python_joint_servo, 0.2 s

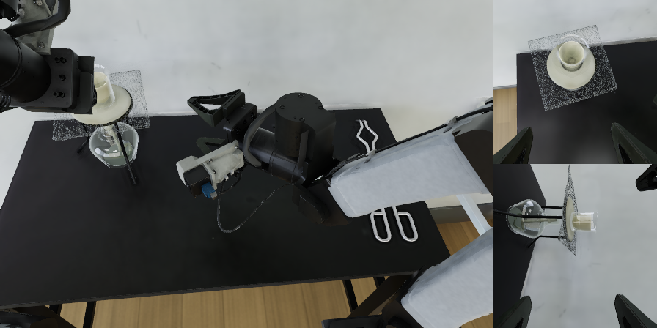R joints 35 88 27 54 -16 -90, 310 29 174, 62 78 -12, 10 8 99, 81. L joints -12 67 72 -60 -6 -5, 292 207 254, 58 -2 -81, -7 -100 -3, 78. Camera -83 10 573, 61 -9 -79, -9 -99 4
right.servo_j([0.618, 1.536, 0.463, 0.950, -0.277, -1.577])
right.gripper.move(0.081)
left.servo_j([-0.205, 1.169, 1.261, -1.048, -0.103, -0.095])
left.gripper.move(0.078)

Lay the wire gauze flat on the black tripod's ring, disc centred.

finish()
